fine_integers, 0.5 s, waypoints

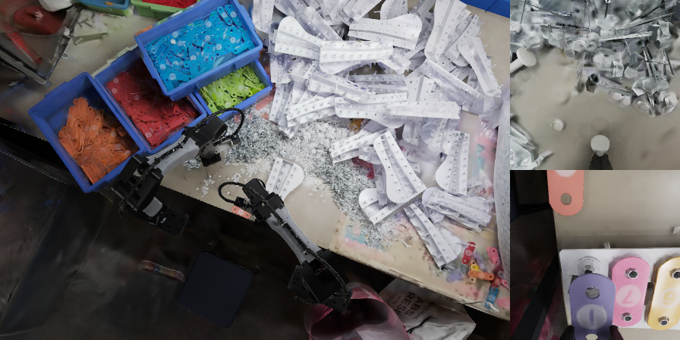R 150 -48 66, -2 -4 -100, 100 5 -3, 23. L 272 220 24, 8 -10 -99, -69 -72 2, 1. Camera 51 -40 1408, 16 7 -98, 41 -91 0
15031,-4814,6572,21595,22651,-710,2303,27191,21955,2409,28552,-11473,1651,137

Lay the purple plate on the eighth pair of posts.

15064,-4837,6546,21586,22631,-715,1276,27213,21927,1285,28541,-11477,1874,0
